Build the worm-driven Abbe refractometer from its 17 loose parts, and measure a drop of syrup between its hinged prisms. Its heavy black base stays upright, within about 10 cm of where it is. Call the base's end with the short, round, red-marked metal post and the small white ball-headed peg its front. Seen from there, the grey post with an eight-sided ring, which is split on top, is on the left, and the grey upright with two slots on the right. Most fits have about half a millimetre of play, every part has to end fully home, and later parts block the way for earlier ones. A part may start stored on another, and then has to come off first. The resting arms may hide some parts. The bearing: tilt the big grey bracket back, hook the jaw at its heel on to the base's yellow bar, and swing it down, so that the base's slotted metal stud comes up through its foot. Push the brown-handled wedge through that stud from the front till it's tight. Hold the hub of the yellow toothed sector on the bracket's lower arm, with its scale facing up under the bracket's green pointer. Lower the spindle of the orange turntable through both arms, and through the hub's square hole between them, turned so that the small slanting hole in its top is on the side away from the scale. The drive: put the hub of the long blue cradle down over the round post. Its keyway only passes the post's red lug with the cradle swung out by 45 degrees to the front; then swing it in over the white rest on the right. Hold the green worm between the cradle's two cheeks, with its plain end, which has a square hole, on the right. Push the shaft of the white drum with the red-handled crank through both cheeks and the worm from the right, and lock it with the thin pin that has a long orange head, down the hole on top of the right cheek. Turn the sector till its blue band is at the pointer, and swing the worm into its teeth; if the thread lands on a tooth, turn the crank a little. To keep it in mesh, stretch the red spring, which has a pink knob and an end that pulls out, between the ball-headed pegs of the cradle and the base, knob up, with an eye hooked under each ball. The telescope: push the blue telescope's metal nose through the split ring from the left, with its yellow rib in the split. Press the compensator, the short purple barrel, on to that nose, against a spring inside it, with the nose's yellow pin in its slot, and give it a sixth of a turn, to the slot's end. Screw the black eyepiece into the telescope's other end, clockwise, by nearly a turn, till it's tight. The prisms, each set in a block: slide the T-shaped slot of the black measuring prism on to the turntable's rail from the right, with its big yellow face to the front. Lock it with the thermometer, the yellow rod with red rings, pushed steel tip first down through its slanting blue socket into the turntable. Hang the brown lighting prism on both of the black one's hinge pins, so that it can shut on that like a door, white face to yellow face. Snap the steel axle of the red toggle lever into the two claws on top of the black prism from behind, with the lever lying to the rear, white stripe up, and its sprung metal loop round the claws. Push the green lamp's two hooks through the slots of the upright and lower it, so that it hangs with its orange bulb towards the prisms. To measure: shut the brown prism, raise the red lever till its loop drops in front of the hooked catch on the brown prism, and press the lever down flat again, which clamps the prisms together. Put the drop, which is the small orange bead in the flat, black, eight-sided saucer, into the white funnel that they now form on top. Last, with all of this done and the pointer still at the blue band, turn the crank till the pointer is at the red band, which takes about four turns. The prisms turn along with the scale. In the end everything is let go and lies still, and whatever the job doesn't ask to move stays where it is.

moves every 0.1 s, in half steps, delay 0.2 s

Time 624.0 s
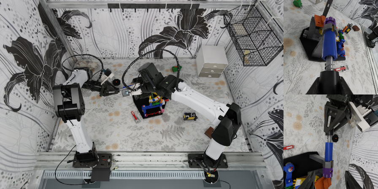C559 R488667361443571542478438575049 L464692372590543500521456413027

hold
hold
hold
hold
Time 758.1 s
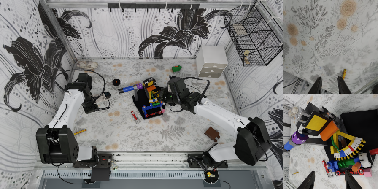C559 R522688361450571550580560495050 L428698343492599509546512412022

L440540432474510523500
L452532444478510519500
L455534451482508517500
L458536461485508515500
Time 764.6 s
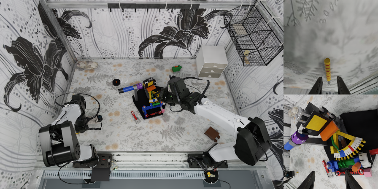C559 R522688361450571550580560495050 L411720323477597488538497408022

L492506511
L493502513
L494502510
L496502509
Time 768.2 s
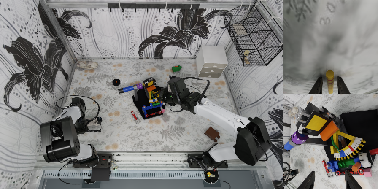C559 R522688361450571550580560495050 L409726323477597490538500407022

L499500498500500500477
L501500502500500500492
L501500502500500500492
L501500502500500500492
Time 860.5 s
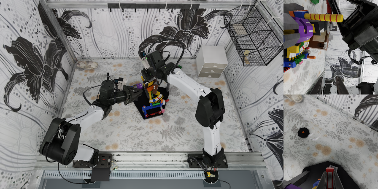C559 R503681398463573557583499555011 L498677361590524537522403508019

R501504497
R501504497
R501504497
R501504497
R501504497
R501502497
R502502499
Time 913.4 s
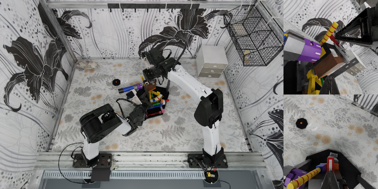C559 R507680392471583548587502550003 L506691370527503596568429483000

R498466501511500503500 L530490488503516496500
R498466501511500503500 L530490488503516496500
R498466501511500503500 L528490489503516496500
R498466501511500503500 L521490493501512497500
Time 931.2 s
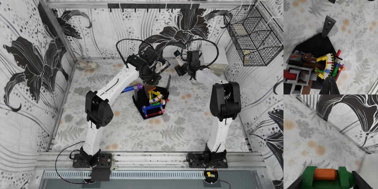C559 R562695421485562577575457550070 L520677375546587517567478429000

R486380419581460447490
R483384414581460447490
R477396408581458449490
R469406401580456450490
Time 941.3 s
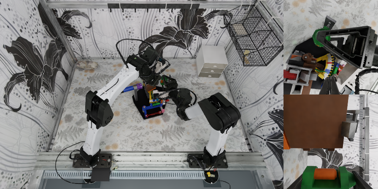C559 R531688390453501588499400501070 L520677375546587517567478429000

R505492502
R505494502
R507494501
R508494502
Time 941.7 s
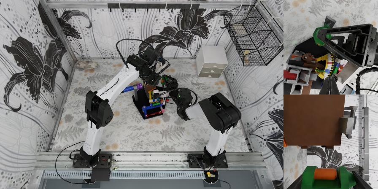C559 R531687390453501588500400501070 L520677375546587517567478429000

R511494503
R511494503
R508496502
R508494502
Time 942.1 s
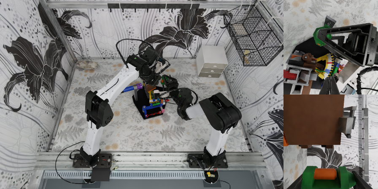C559 R531687390452501588500400501070 L520677375546587517567478429000

R508496502
R508496502
R508496502
R508496502
R508494502
R508496502
R508496502
R509496504
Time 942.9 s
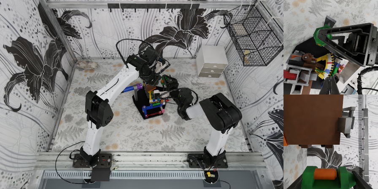C559 R531687390451501587499400501070 L520677375546587517567478429000

R509496504
R507496505
R507496505
R507496505
R507498505
R507500505
R507502505
R507504505
R509504504
R509504504
R509506504
R509506504
R509508504
R510508506
R510508506
R510510506
R510510506
R510510506
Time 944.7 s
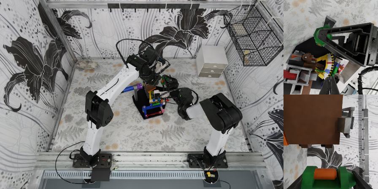C559 R531687390451501587499400501070 L520677375546587517567478429000

R510510506
R510510506
R510508506
R510508506
R509508504497506499490
R509508504497506499490
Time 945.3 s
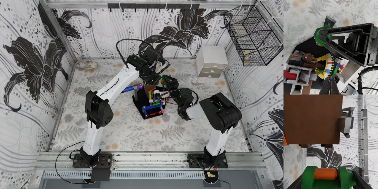C559 R531687390451500587500400500070 L520677375546587517567478429000

R510508506497506499490
R510508506497506499490
R510510506497506499490
R510510506497506499490
R510510506497506499490
R509508504497506499490
R509508504497506499490
R507510505497506499490
R505510504497506499490
R505512504497506499490
R505512504497506499490
R502512504496506497490
R502514504496506497490
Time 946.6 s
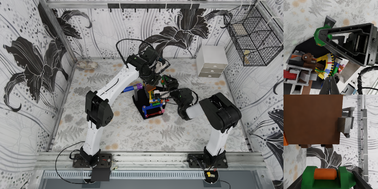C559 R531687390451500587500400500070 L520677375546587517567478429000

R502514504496506497490
R502514504496506497490
R502514504496506497490
R502514504496506497490
R502512504496506497490
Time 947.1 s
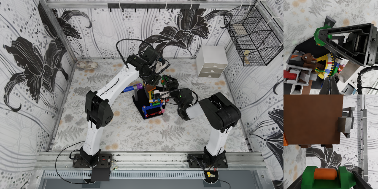C559 R531687390451499587500400499070 L520677375546587517567478429000

R504514503495504498490
R502514504495504498490
R502514504495504498490
R502512504495504498490
R502512504495506498490
R502514504495504498490
R502514504495504498490
R502514504495504498490
R502512504495506498490
R502512504495506498490
R504514503495504498490
R505514504495504498490
R505516504496504497490
R505516504495504498490
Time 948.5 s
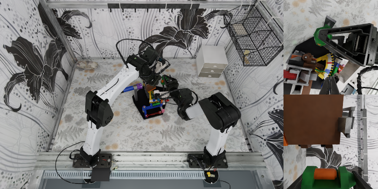C559 R531687390451499587500400499070 L520677375546587517567478429000

R505516504495504498490
R504518503495504498490
R505518504495504498490
R505518504495504498490
R505518504494504497490
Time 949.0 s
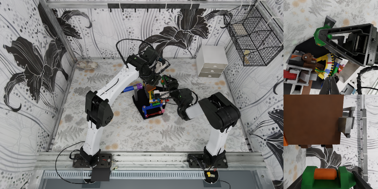C559 R531687390451499587501400499070 L520677375546587517567478429000

R505516504494504497490
R505516504494504497490
R505518504494504497490
R505518504494504497490
R505518504494504497490
R505518504494504497490
R505518504494504497490
R505516504494504497490
R504516503494504497490
R504516503495504498490
R504514503496504497490
R504512503496504497490
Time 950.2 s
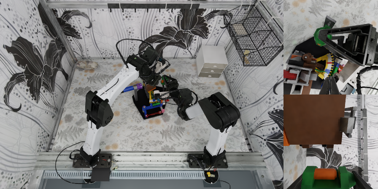C559 R531688390451499587500400499070 L520677375546587517567478429000

R504512503496504497490
R504512503
R504512503496504497490
R504512503496504497490
R504512503496504497490
R504512503
R504512503
R504512503
R504512503
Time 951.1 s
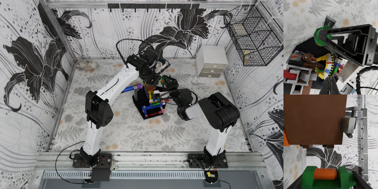C559 R531688390452499588500400499070 L520677375546587517567478429000

R506510503
R507508505
R507506505
R507504505
R509502504
R510500506
R510500506
R509500504
R510500506
R509500504497502495490
R510500506
R509500504497502495490
R510500506497502495490
R510500506497502495490
R509500504499502494490
R510500506499502494490
R510500506499502494490
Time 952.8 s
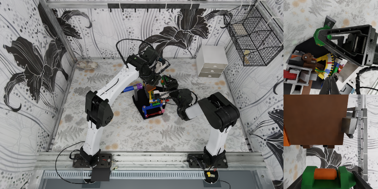C559 R531688390452499588499400499070 L520677375546587517567478429000

R510500506499502494490
R510500506499502494490
R510500506499502494490
R510498506499502494490
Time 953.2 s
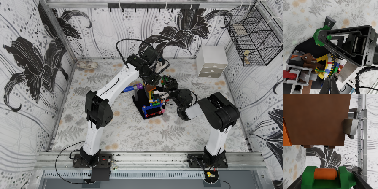C559 R531688390452499588498400498070 L520677375546587517567478429000

R510500506
R510498506
R510498506
R510498506
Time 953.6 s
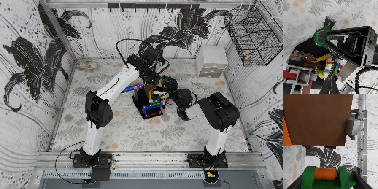C559 R531688390452500588497400498070 L520677375546587517567478429000

R510498506
R510498506
R510498506
R510498506
R510498506
R512498505
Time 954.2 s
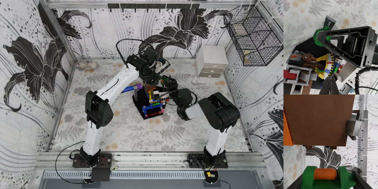C559 R531688390452501587496400499070 L520677375546587517567478429000

R512498505
R509498504
R512498505
R512498505
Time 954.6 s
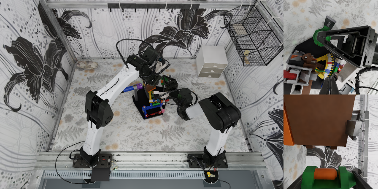C559 R531688390451501587495400499070 L520677375546587517567478429000

R509498504
R506498503500506500490
R506498503500506500490
R506498503500508500490
R504498503500510500490
R504498503502510499490
R504496503501510502490
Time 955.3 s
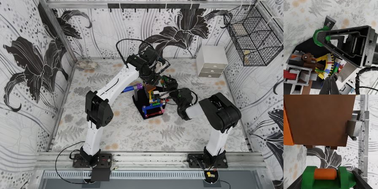C559 R531688390451502587495400499070 L520677375546587517567478429000

R503496501501508502490
R508496502501508502490
R511496503501506502490
R511496503501506502490
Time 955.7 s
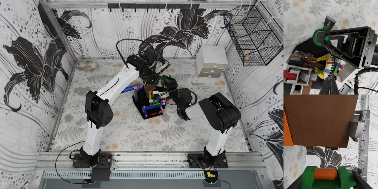C559 R530688390453502588494400499070 L520677375546587517567478429000

R511496503501506502490
R513496502501506502490
R514496504501506502490
R514496504501506502490
R514496504501506502490
R514496504501506502490
R514496504501506502490
R514496504501506502490
R513496502501506502490
R513496502501506502490
R513498502501506502490
R513498502501506502490
R513496502501506502490
R513496502501506502490
R513496502501506502490
R513496502501506502490
R513496502501506502490
R513498502501506502490
R507498501501506502490
R502498499501506502490
R499498498499506503490
R496500497499506503490
R492500498497506504490
R489500497497506504490
R492496498495504512490
R494494497494502519490
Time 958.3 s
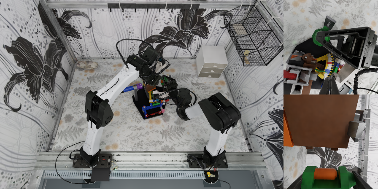C559 R530688390454502589494400499070 L520677375546587517567478429000

R494492497493500524490
R493490495493500529490
R490492494495498523490
R490492494496498518490
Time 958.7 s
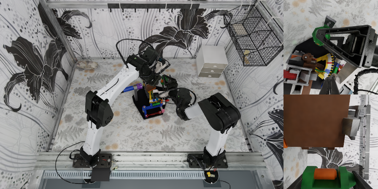C559 R531688391456502590501400502070 L520677375546587517567478429000

R490494494497498515490
R491494496498498513490
R491494496500498512490
R491494496499498510490
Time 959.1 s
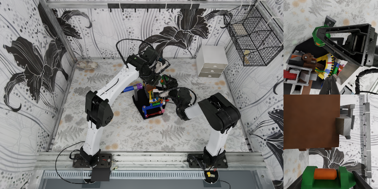C559 R531688391456501590504400504070 L520677375546587517567478429000

R491494496499498510490
R491494496499498510490
R490494494499498510490
R490494494499498510490
R491494496500498509490
R491494496500498509490
R490494494500498509490
R490494494500498509490
R491494496500498509490
R491494496500498509490
R491494496500498509490
R492494493500498509490
R492492493500498509490
R493492495500498509490
R494490494500498509490
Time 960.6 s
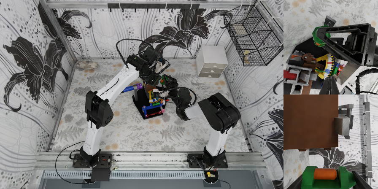C559 R531688391456501590505400504070 L520677375546587517567478429000

R494490494499498507490
R494490494501498506490
R493490495501498506490
R493490495501498506490
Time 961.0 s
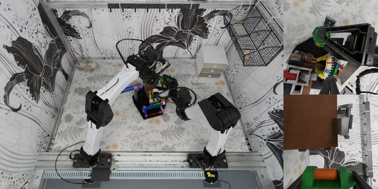C559 R531688391456502590506400505070 L520677375546587517567478429000

R492490493501498506490
R493490495501498506490
R494490494501498506490
R493490495501498506490
R493490495501498506490
R493490495501498506490
R493490495501498506490
R493490495501498506490
R494490494503498505490
R493490495503498505490
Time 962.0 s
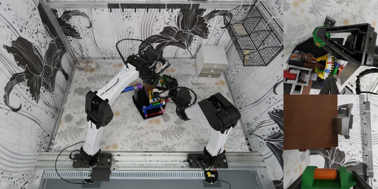C559 R531688391456502590506400505070 L520677375546587517567478429000

R493490495503498505490
R495488496503498505490
R498488496503498505490
R500488496503498505490
R503488496503498505490
R503488496503496505490
R503486496503496505490
R505486497503496505490
R505484497503498505490
R505484497
R505484497
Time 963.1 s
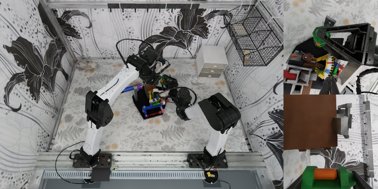C559 R531688390455502590507400506070 L520677375546587517567478429000

R508482498
R508482498
R508482498
R506482499505498504490
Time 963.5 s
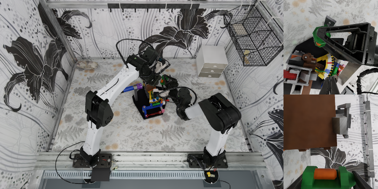C559 R531688390455502589507400506070 L520677375546587517567478429000

R508482498506498503490
R506482499506500503490
R506482499505500502490
R506482499506500503490
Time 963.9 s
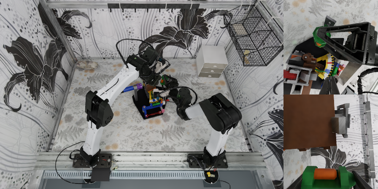C559 R531688390454503589508401507070 L520677375546587517567478429000

R506482499506500503490
R506482499506500503490
R506482499506500503490
R506482499506500503490
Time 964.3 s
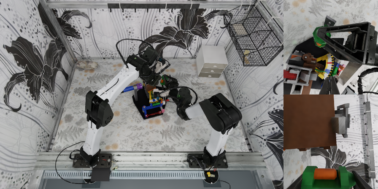C559 R531688390454503589508401507070 L520677375546587517567478429000

R506482499506500503490
R506482499506500503490
R506482499506502503490
R506484499505502502490
R507484501505502502490
R507484501505502502490
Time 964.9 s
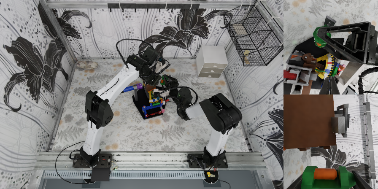C559 R531688390453503588508401507070 L520677375546587517567478429000

R507484501507502501490
R508484502507504501490
R508482502507504501490
R511482503509504500490
R511482503509504500490
R511482503509504500490
R511480503511504499490
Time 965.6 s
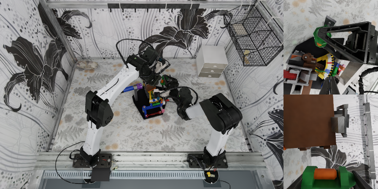C559 R531688390453503588508401507070 L520677375546587517567478429000

R511480503510506497490
R511480503510506497490
R511480503511506499490
R511480503511506499490
